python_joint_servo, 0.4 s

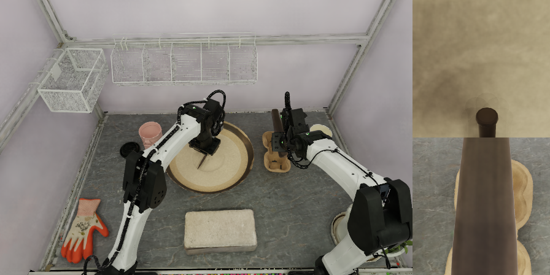R joints 14 94 73 -30 11 11, 436 -231 169, 64 -4 -77, -3 -100 2, 31. L joints -32 131 127 -74 0 1, 423 45 128, 17 -10 -98, -54 -84 0, 9. Camera -115 37 877, 63 1 -78, -1 -100 -2
right.servo_j([0.237, 1.643, 1.283, -0.531, 0.192, 0.195])
right.gripper.move(0.031)
left.servo_j([-0.552, 2.294, 2.221, -1.283, -0.001, 0.019])
left.gripper.move(0.009)

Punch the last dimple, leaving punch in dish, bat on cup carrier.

right.servo_j([0.225, 1.711, 1.080, -0.239, 0.220, 0.223])
right.gripper.move(0.000)
left.servo_j([-0.561, 2.291, 2.226, -1.305, 0.006, 0.005])
left.gripper.move(0.000)
